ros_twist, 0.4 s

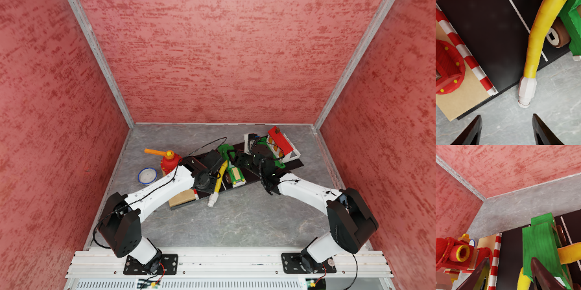R 394 -19 199, 73 58 -34, 33 -75 -56, 46. L 269 104 134, 32 -3 -95, -22 -98 -4, 55. Camera -119 58 886, 63 -1 -78, -1 -100 1

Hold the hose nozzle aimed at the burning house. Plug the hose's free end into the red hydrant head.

right_twist: {linear: {x: 0.029, y: -0.042, z: -0.024}, angular: {x: 0.08, y: 0.41, z: -0.41}}
right_gripper: {position: 0.046}
left_twist: {linear: {x: -0.018, y: -0.046, z: -0.073}, angular: {x: -0.01, y: 0.09, z: -0.23}}
left_gripper: {position: 0.054}
